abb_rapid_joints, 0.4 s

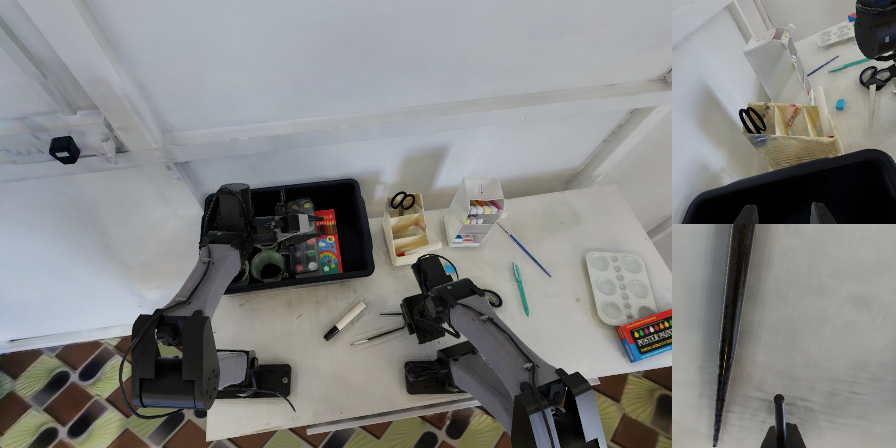R joints 16 56 24 -52 -14 90, 113 -148 23, 1 26 -97, -96 -28 -8, 4. L joints -3 77 45 -8 73 63, 287 57 214, 17 -96 -21, -92 -8 -39, 29. Camera -89 15 900, 49 0 -87, -2 -100 -2
T_ROB_R: MoveAbsJ [16.3,56.1,24.0,-52.3,-13.6,90.5], vmax, fine, tool0;
T_ROB_R: g_MoveTo 3.9;
T_ROB_L: MoveAbsJ [-3.4,77.3,45.4,-8.3,72.6,62.9], vmax, fine, tool0;
T_ROB_L: g_MoveTo 29.3;

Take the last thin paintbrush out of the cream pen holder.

T_ROB_R: MoveAbsJ [16.1,57.8,23.2,-54.1,-14.0,91.5], vmax, fine, tool0;
T_ROB_R: g_MoveTo 0.0;
T_ROB_L: g_MoveTo 29.4;
